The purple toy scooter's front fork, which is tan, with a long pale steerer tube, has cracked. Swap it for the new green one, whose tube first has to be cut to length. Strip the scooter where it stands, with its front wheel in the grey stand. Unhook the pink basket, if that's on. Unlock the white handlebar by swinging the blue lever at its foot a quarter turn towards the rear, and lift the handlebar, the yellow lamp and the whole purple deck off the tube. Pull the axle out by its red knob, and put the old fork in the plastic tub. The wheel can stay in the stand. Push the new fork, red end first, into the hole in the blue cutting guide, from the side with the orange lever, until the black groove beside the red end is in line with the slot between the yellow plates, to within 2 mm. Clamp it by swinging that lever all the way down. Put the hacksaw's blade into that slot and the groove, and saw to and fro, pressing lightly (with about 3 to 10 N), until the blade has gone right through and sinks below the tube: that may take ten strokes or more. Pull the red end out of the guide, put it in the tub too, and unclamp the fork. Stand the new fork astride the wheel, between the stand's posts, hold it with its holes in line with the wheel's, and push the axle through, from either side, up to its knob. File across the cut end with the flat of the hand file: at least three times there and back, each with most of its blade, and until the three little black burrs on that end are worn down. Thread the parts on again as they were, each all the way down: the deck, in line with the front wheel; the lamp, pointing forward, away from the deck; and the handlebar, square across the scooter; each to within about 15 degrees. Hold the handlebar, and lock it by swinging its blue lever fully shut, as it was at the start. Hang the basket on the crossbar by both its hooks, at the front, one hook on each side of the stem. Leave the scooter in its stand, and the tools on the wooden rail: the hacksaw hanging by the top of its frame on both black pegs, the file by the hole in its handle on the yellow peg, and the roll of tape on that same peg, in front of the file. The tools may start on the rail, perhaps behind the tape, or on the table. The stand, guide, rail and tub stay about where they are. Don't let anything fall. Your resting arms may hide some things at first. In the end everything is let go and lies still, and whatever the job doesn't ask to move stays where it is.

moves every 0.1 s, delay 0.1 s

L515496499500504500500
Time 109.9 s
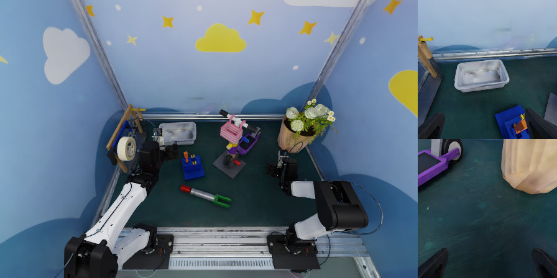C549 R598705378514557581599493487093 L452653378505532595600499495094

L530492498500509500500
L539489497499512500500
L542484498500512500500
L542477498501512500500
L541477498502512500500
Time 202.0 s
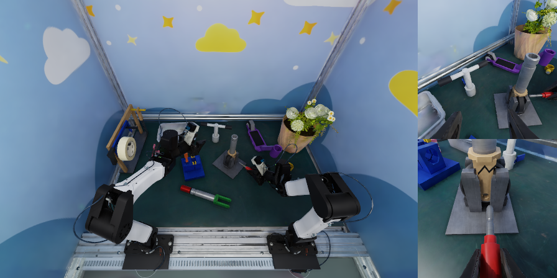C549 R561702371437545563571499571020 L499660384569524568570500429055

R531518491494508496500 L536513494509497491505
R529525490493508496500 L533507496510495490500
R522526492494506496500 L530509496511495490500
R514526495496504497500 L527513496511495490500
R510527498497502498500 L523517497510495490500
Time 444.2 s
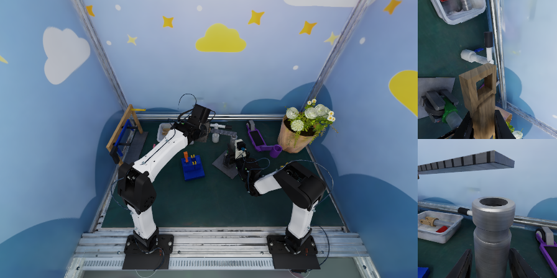C549 R532673390471494595596496529054 L497654398521568570515427566023

R500492500503500502500
R500491500503500503500
R500491500503500503500
R500491500503500503500
R500492500503500502500
R500493500
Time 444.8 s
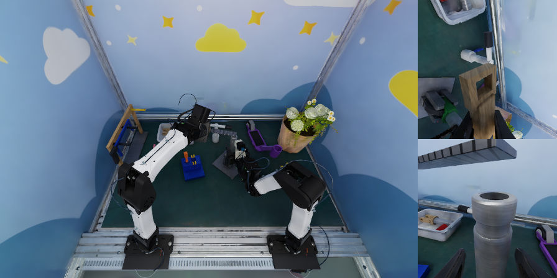C549 R532672390471493595596497529055 L497654398521568570515427566023

R500495500
R500497500
hold
hold
hold
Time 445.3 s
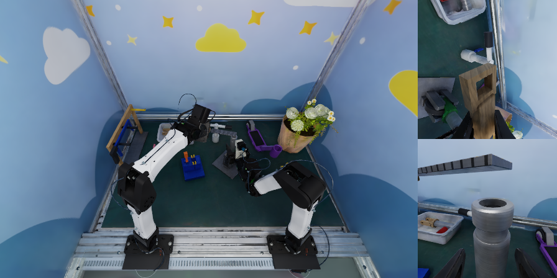C549 R532671390471492595596497529055 L497654398521568570515427566023

R502500492 L491489501501499505490
R505501483 L482476502501499509490
R507503475 L474467503502498514490
R506498479 L478481503500499512490
R510490479502500502500 L473498505497498518490
R515488476503500502500 L469509508494498522490
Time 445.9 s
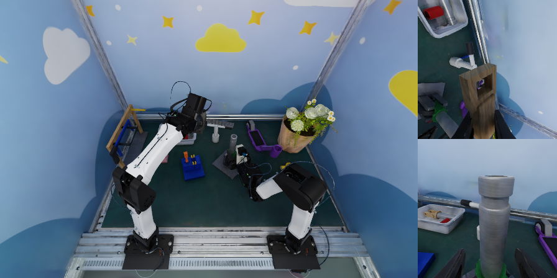C549 R534675384470495595595496530055 L490637399514563576519423561023

R516491475 L469507510495498522490
R525493479501498501500 L467503511497498522490
R533495485500496500500 L466503510497498523490
R540497487499494499500 L467503512497498524490
R541500488498493499506 L466505514497498524490
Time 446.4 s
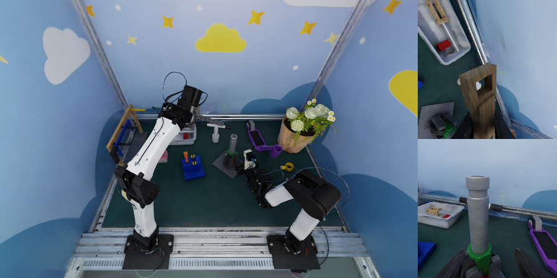C549 R549674377470495595595496530056 L478630403496563578534428560023

R534505485497490498506 L466508515497498524490
R531510484495488497500 L466509515497498524490
R530511483494487497505 L466509517497498524490
R529511482494486497505 L467509519498498524490
R527513481493486497500 L468509520498498523490
